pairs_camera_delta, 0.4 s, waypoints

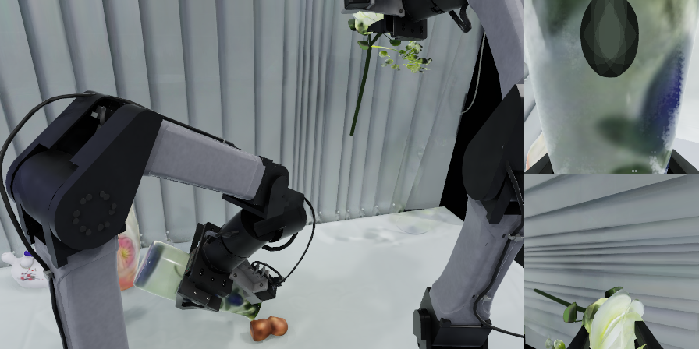R 182 -261 707, -48 -5 87, -3 -100 -7, 33. L -116 171 679, -58 56 60, -12 67 -73, 81. Camera 560, 0 -90 -43

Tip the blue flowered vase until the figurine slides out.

R: position x=+0 y=+0 z=+0 grip=-33 | L: position x=+48 y=-12 z=+39 rotation rx=+7.9 ry=+7.2 rz=-21.5 grip=-42
